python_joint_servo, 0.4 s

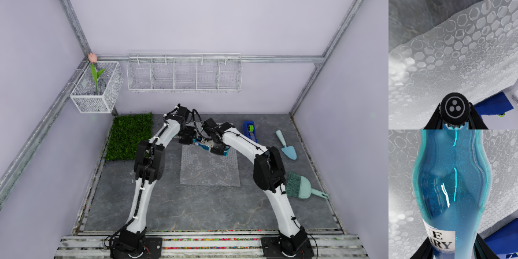R joints 34 137 120 -63 17 -37, 446 -63 47, 30 -15 -94, 88 -33 33, 50. L joints -18 140 122 -54 23 -87, 496 72 51, 15 -46 -87, 88 -34 33, 28. Camera -111 84 901, 63 -1 -78, -1 -100 1
right.servo_j([0.591, 2.394, 2.101, -1.106, 0.302, -0.641])
right.gripper.move(0.050)
left.servo_j([-0.320, 2.438, 2.126, -0.939, 0.406, -1.523])
left.gripper.move(0.028)

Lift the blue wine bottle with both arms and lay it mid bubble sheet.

right.servo_j([0.589, 2.430, 2.085, -1.082, 0.308, -0.635])
right.gripper.move(0.010)
left.servo_j([-0.319, 2.479, 2.121, -0.907, 0.416, -1.525])
left.gripper.move(0.000)
